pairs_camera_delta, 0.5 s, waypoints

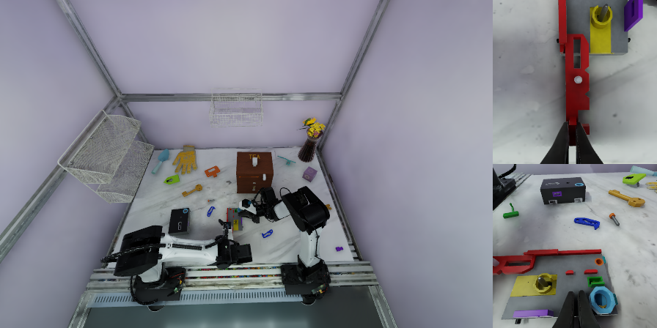R -28 257 922, -91 26 32, 0 -78 63, 3. L -81 375 811, -3 24 97, 100 -2 3, 7. Camera 904, 0 -63 -78

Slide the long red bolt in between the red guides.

R: position x=+8 y=+26 z=+13 rotation rx=-4.4 ry=+3.9 rz=-1.6 grip=-1 | L: position x=+0 y=-23 z=+19 rotation rx=-0.5 ry=+0.3 rz=-0.6 grip=-2
